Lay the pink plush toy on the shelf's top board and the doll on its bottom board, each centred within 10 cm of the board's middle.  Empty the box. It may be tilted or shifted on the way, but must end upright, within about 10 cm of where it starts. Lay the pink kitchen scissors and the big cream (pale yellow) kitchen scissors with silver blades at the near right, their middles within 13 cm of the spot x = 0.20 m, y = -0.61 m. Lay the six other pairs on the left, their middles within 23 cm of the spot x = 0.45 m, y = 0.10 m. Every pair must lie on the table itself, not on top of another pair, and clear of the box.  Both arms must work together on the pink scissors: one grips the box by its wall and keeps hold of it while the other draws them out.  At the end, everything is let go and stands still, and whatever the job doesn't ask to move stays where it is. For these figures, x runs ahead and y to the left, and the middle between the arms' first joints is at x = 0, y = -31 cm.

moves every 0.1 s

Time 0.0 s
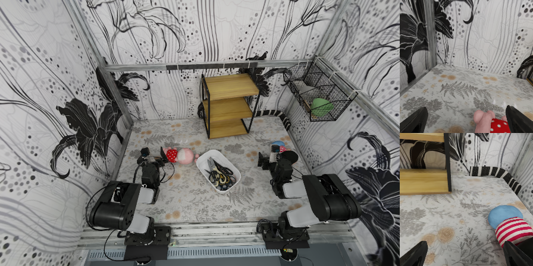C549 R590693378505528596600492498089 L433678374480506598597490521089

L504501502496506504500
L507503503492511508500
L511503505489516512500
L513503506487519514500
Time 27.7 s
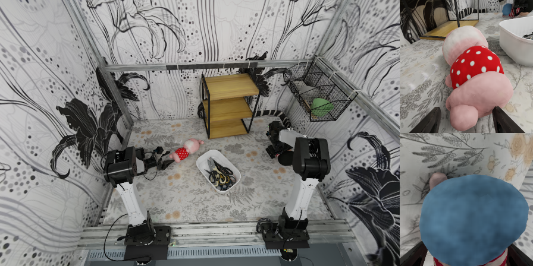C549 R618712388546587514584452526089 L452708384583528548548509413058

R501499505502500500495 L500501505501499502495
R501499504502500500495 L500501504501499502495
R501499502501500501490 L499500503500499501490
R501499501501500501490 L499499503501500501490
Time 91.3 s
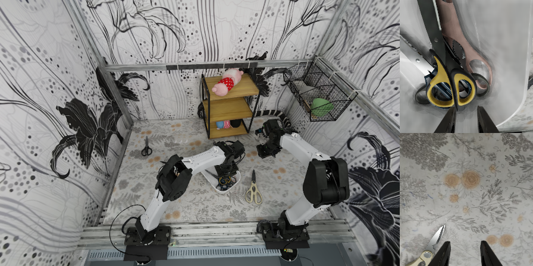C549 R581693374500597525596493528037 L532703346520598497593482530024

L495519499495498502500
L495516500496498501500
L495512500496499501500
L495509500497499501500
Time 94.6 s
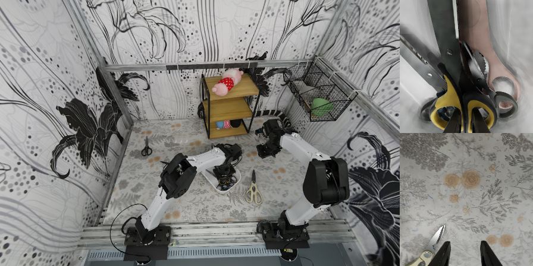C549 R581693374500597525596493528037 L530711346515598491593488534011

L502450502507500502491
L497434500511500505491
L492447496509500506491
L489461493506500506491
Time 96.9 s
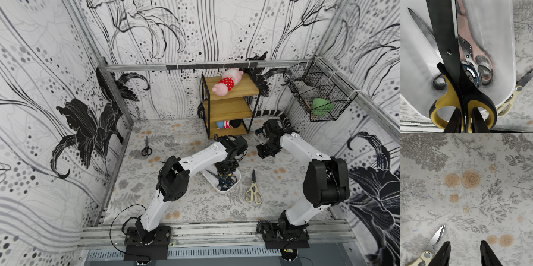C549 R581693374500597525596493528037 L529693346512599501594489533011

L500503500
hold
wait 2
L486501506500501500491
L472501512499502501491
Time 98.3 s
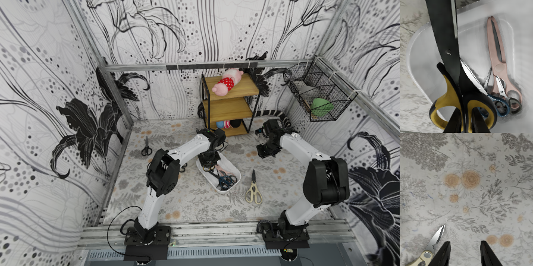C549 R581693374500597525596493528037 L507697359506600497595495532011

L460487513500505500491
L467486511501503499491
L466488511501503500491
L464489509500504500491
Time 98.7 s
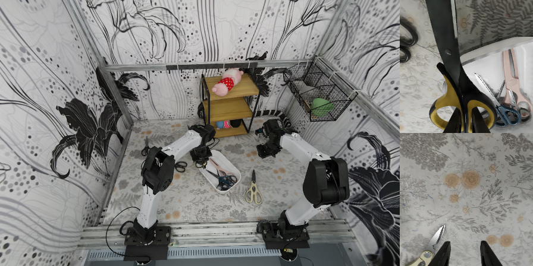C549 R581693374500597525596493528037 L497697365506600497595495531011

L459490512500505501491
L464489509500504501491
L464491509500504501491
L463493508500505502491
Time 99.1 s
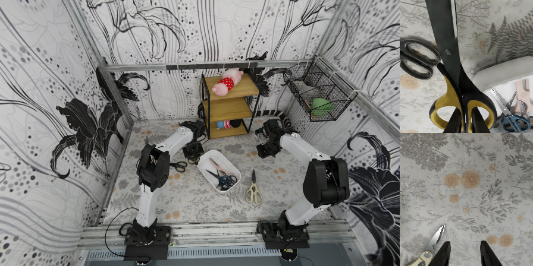C549 R581693374500597525596493528037 L488697370505600497595496530011

L458495511499505502491
L464495508499503502491
L464498509499503503491
L465501511499505503491
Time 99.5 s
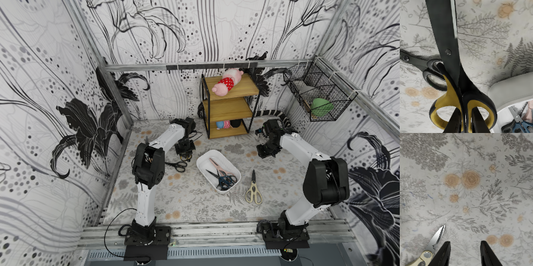C549 R581693374500597525596493528037 L476697375504600497596497528011

L461504515498505503491
L467504513498504503491
L465505513499503503491
L465505513499504503491
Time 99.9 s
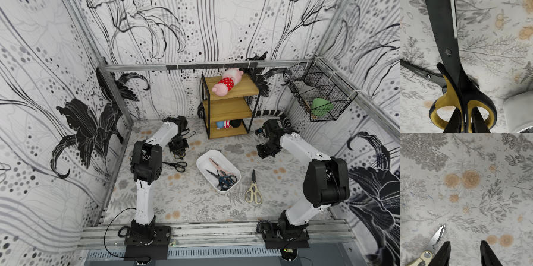C549 R581693374500597525596493528037 L466700380502600496596499526011

L461506516499504503491
L467505514499504503491
L466506513498504503491
L466506514498504503491
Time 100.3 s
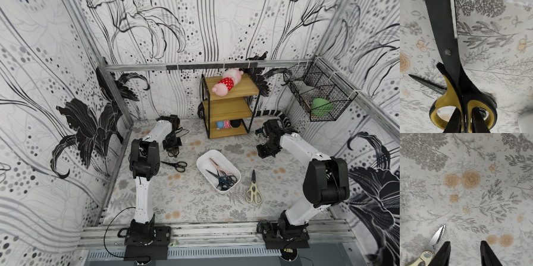C549 R581693374500597525596493528037 L456703386500600495597501525011

L462507518499504502491
L467506512498503502491
L466507511498503503491
L467507512498504503491
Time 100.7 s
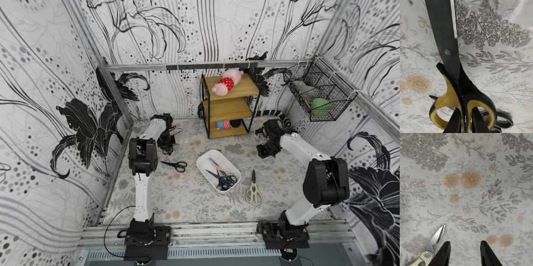C549 R581693374500597525596493528037 L446707393499600495597503524010

L466507514498504503491
L469506510498503502491
L475510504497503502491
L483512500497503501491
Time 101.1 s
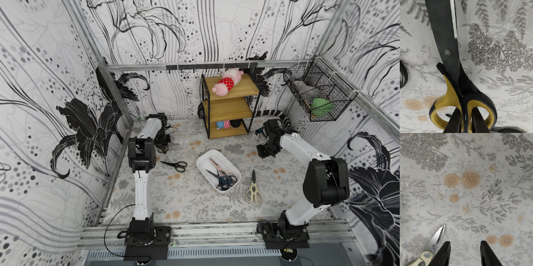C549 R581693374500597525596493528037 L439710397497600495597504522010

L489513500498503501491
L491512502
L491510503
L492510502
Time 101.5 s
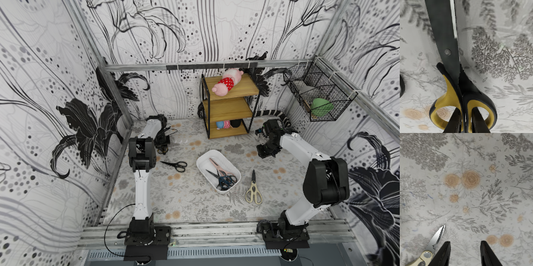C549 R581693374500597525596493528037 L437713398497600493598505520010

L493511500
L494512498
L494513497
L494512498
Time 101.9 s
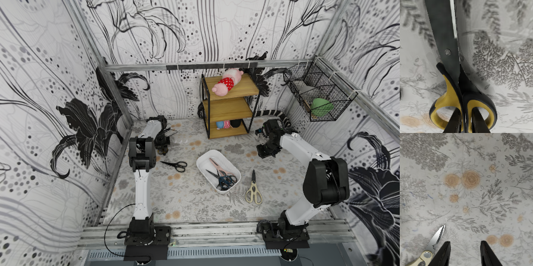C549 R581693374500597525596493528037 L437716398496600494598505520010

L494509498
L494506498
L494504498
L494503497
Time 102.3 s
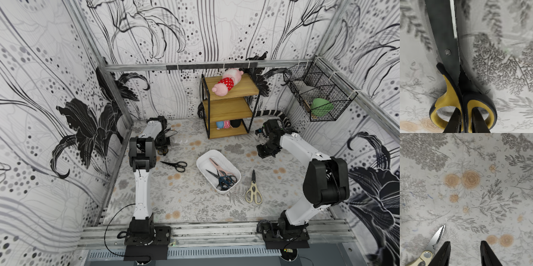C549 R581693374500597525596493528037 L437717398496600494598505520010

L494503497
L495503497
L497502498
hold
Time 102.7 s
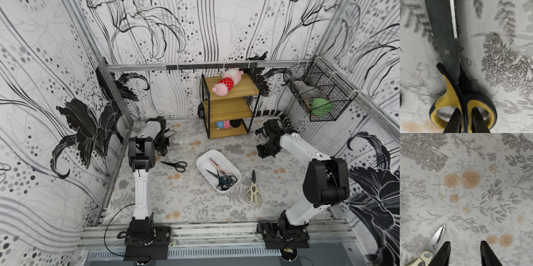C549 R581693374500597525596493528037 L435718398496600494598505520010

hold
hold
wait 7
L501500500500500500514
L501500500500500500511
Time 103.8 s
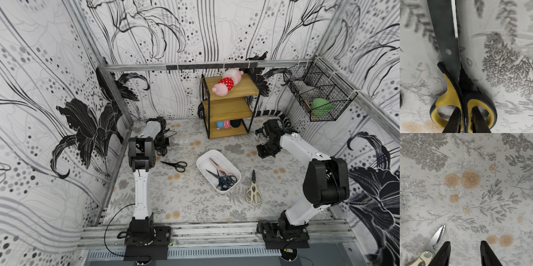C549 R581693374500597525596493528037 L435718398496600493598506520012

L501500500500500500508
L504500501
L504501501
L504501501
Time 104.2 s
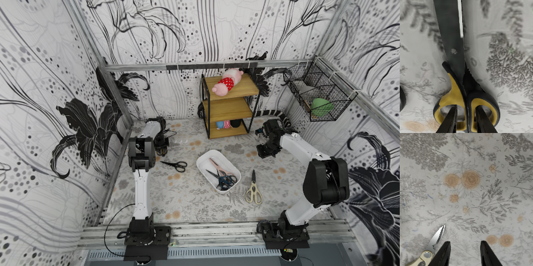C549 R581693374500597525596493528037 L434718398494600493598507520020

L503489501
L502477501
L506466499500499499500
L510460496500498499500
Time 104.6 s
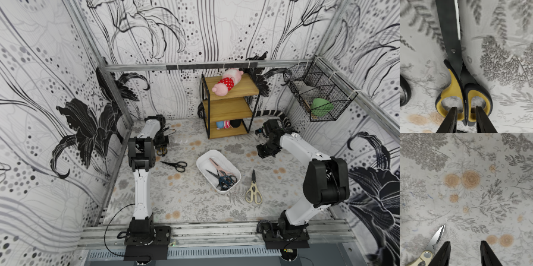C549 R581693374500597525596493528037 L435714399496600494598505520020

L522465487499495498500
L534468480500493497500
L542466477502492497500
L532468484503493497500
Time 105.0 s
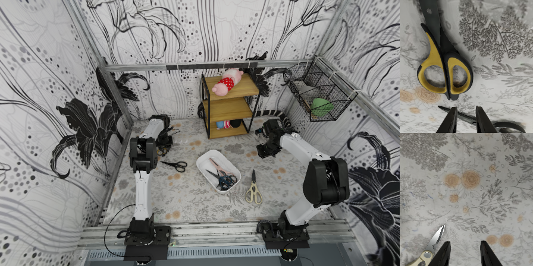C549 R581693374500597525596493528037 L444709393498600490597504523020

L531469488505492497500
L531473487505490497500
L536475481504489497500
L531475488505491498500
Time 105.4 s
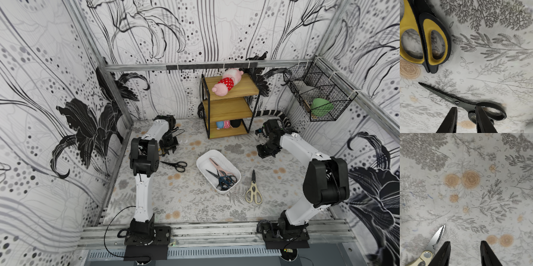C549 R581693374500597525596493528037 L453705387501600490595502530020

L533474490506491497500
L533475489506489497500
L537475484506488496500
L530476489506491497500
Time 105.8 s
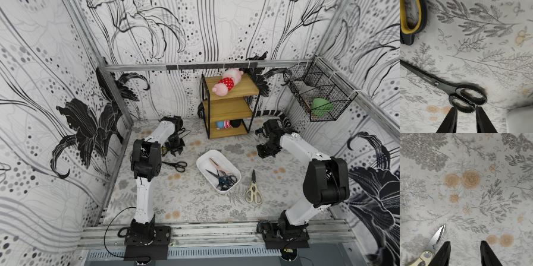C549 R581693374500597525596493528037 L462703382503600492593500537020

L533476490506490496510
L534478490506489496510
L539479485505488496505
L531480488505490496500
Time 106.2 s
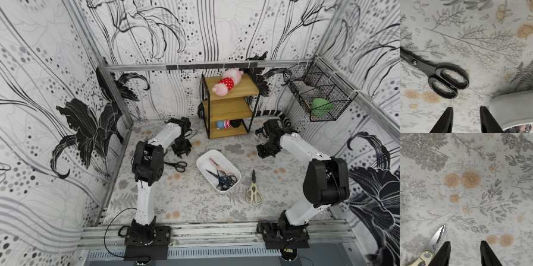C549 R581693374500597525596493528037 L474700377506600495590497544030

L533480489505490496500
L533481488505488495500
L538481486505487495500
L531482489505490496500
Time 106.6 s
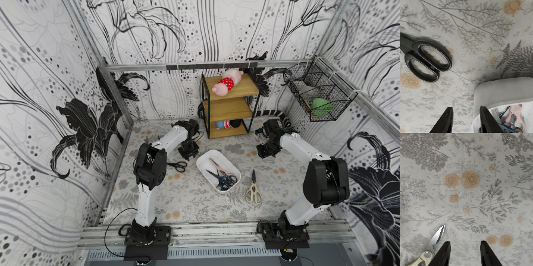C549 R581693374500597525596493528037 L482699373509600496586494550030

L534482490506489495500
L534484490505488495500
L539485487505486494500
L532484490505489495500
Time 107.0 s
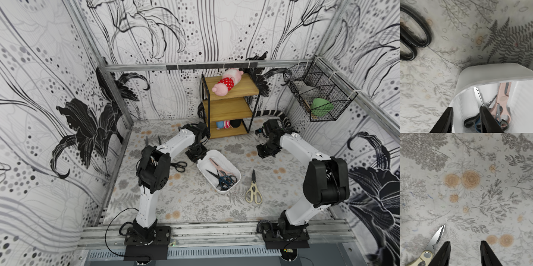C549 R581693374500597525596493528037 L493698368512599499582490557030

L533485490505489495500
L535484491506487494500
L540485489506486494500
L532485491505489495500
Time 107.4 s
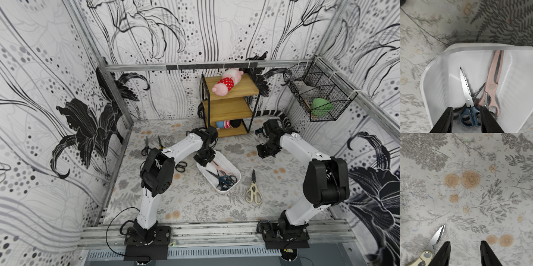C549 R581693374500597525596493528037 L507698363516599502576486564030

L532485492505488495500
L533486493505487495500
L537486492506486494500
L532486494506489495500
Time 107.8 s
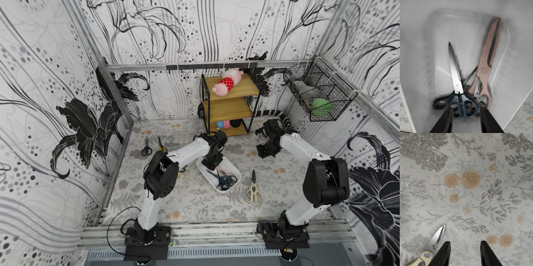C549 R581693374500597525596493528037 L517698357520598504569483570030

L526487493506489496500
L518488494505489497500
L514489494505490497500
L512489493505492498500
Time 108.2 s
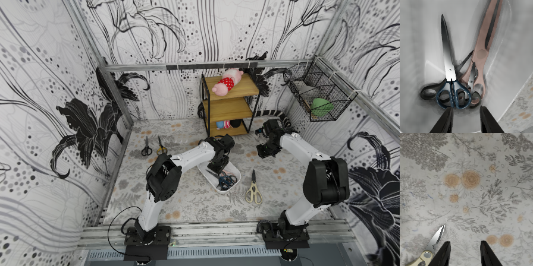C549 R581693374500597525596493528037 L523698353521597507563481575030

L509489492504493498500
L507486495505494498500
L505486496505494498500
L505485496505495498500
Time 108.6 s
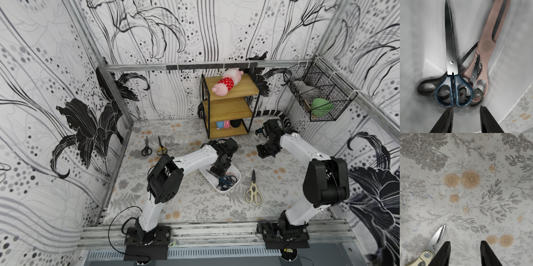C549 R581693374500597525596493528037 L525699351521597508560481578030

L506484496505496497500
L506483496505496497500
L503483498505497498500
L501483500505497498500
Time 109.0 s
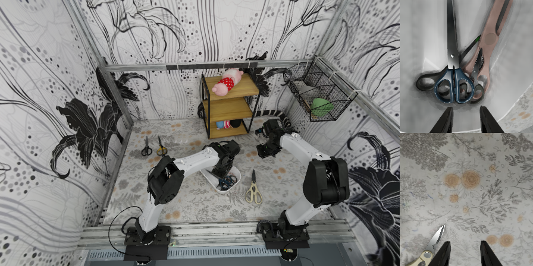C549 R581693374500597525596493528037 L527699349522597508558480579030

L500483502505498498500
L499484502505498498500
L499483502505498498500
L499484502504498499500
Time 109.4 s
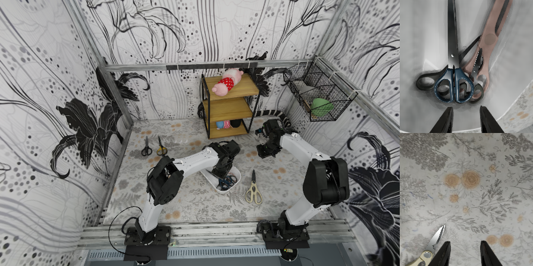C549 R581693374500597525596493528037 L527699349522597509557479579030

L500485502504499499500
L500491501
L500496500
hold
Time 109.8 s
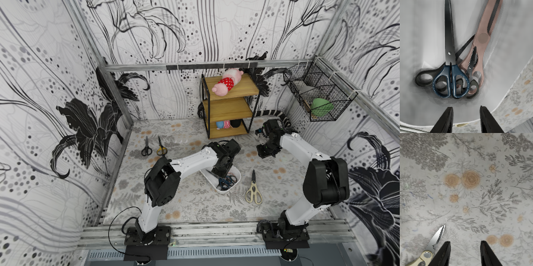C549 R581693374500597525596493528037 L527695349523596513556476579030

hold
hold
hold
hold
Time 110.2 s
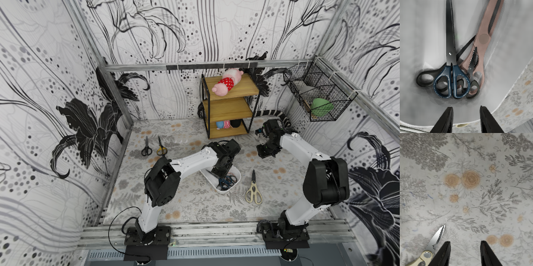C549 R581693374500597525596493528037 L527695349523597513556476579030

hold
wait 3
L505513493498502502500
L510525486496504505500
L512533482495506506500
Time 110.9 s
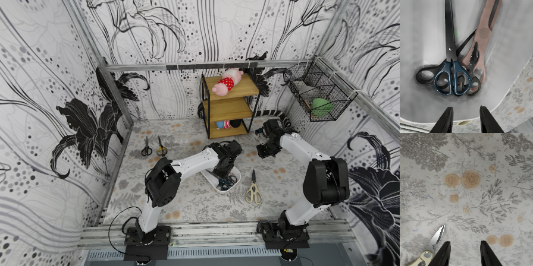C549 R581693374500597525596493528037 L529696347522597512559477578030

L507545484493504509500
L499551489492502510500
L495545495493500509500
L495536497494500507500
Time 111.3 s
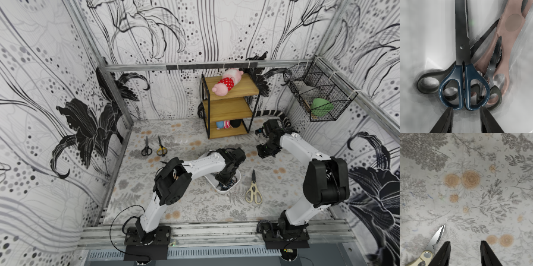C549 R581693374500597525596493528037 L530707343515599506562486577030

L497528498496500505500
L499525499496500504500
L499521500497500504500
L499518499497500503500
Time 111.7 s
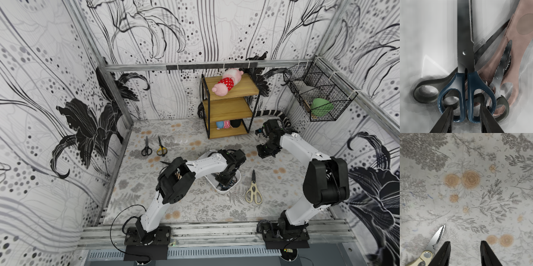C549 R581693374500597525596493528037 L530710343512599504563489577030

L498516498497500503500
L498514498497500503500
L498514498498500503500
L497515497497500503500
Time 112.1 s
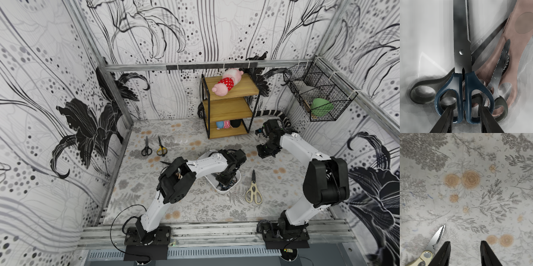C549 R581693374500597525596493528037 L530711343512599504563489577030

L496514497497500503470
L497509497498500502470
L497505498499500501485
L497504498499500501485
L498504498499500501485
L497487498
L497469498500500503490
